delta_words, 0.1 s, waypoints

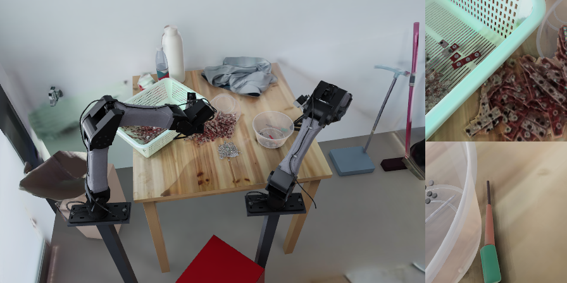R 347 1024 1041, -76 60 26, 50 26 83, 31. L -81 919 953, 0 62 78, 100 3 -3, 11. Camera 1064, 0 73 68, 100 0 0

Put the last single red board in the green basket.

R right 0 tipaway 0 L left 11 up 25 away 30 tipnear 5 cw 14 tipleft 3 close 11
